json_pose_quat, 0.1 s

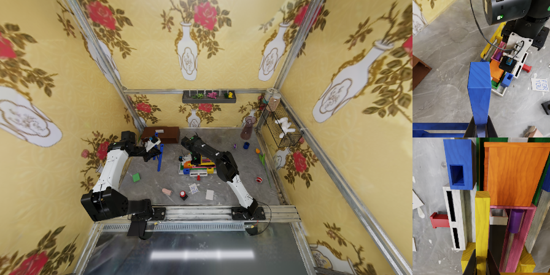R 300 18 94, -4 -4 -100, 100 3 -4, 10. L 293 245 253, 39 -63 -67, -85 -52 0, 10. Camera -134 -53 893, 65 0 -76, 0 -100 -1
{"right": {"position": [0.300, 0.018, 0.094], "rotation": [0.001, -0.697, -0.716, 0.029], "gripper": 0.010}, "left": {"position": [0.293, 0.245, 0.253], "rotation": [0.199, 0.798, -0.446, 0.353], "gripper": 0.010}}

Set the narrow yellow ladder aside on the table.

{"right": {"position": [0.305, -0.015, 0.115], "rotation": [0.012, -0.687, -0.726, 0.029], "gripper": 0.000}, "left": {"gripper": 0.000}}
